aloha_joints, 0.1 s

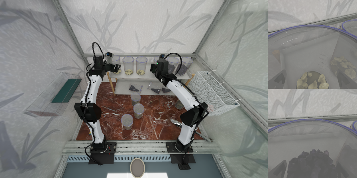R joints 24 112 118 -20 33 7, 556 -156 391, 96 -16 -22, -16 -99 0, 87. L joints 0 114 124 -27 28 8, 576 221 390, 84 -47 -28, -49 -87 1, 88. Camera -53 61 802, 64 0 -77, -1 -100 0
[-0.008, 1.998, 2.157, -0.470, 0.489, 0.145, 0.94, 0.422, 1.961, 2.059, -0.354, 0.576, 0.123, 0.93]

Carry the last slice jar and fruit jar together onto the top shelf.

[-0.021, 1.978, 2.087, -0.378, 0.471, 0.157, 0.51, 0.412, 1.953, 2.012, -0.225, 0.578, 0.129, 0.49]
